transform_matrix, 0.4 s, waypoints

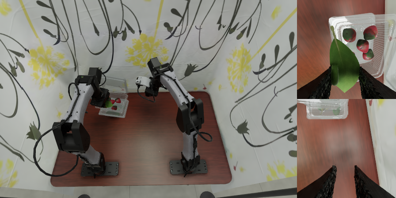R 378 -30 185, 14 36 -92, 97 -22 6, 31. L 317 213 185, 17 -8 -98, 94 -30 19, 41. Camera -176 -32 969, 55 0 -84, -2 -100 -1
right matrix: 0.178 0.974 0.137 0.378 0.908 -0.216 0.358 -0.030 0.379 0.060 -0.924 0.185; gripper: 0.031
left matrix: 0.310 0.935 0.170 0.317 0.950 -0.300 -0.084 0.213 -0.027 0.188 -0.982 0.185; gripper: 0.041

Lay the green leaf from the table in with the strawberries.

right matrix: 0.172 0.976 0.131 0.375 0.909 -0.209 0.361 -0.028 0.380 0.057 -0.923 0.188; gripper: 0.032
left matrix: 0.213 0.937 0.278 0.346 0.977 -0.203 -0.066 0.199 -0.005 0.286 -0.958 0.199; gripper: 0.040
